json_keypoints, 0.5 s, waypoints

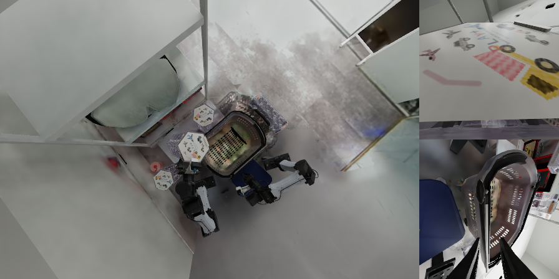R 12 -1 349, 58 29 -76, 71 29 64, 34. L 248 283 636, 90 -22 -37, -36 -85 -38, 72. Camera 257 165 1449, 5 -1 -100, -29 -96 0
{"right": {"points": [-57.6, -35.6, 440.2, -7.5, -8.7, 331.1, 30.8, 7.0, 366.0]}, "left": {"points": [140.0, 309.4, 680.2, 231.7, 243.8, 618.5, 265.1, 321.9, 653.9]}}

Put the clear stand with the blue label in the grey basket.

{"right": {"points": [-57.5, -35.7, 440.2, -7.5, -8.6, 331.2, 30.8, 6.9, 365.9]}, "left": {"points": [117.4, 236.8, 739.3, 205.3, 171.9, 683.6, 229.8, 215.2, 695.0]}}
